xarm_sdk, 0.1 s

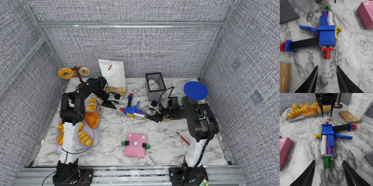R 361 -118 52, 26 85 -47, 96 -29 1, 65. L 424 115 53, -16 -62 -76, -96 28 -2, 42. Camera -128 -44 878, 63 -1 -78, -1 -100 0
right.set_servo_cartesian([361.2, -117.6, 52.2, 179.4, -62.3, 73.8])
right.set_gripper_position(595)
left.set_servo_cartesian([423.9, 114.5, 53.2, -178.5, -40.1, -107.1])
left.set_gripper_position(380)

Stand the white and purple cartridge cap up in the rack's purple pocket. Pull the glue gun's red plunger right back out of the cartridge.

right.set_servo_cartesian([364.3, -92.4, 28.8, 181.1, -60.2, 72.5])
right.set_gripper_position(599)
left.set_servo_cartesian([422.2, 93.1, 30.6, -179.1, -39.9, -106.8])
left.set_gripper_position(379)
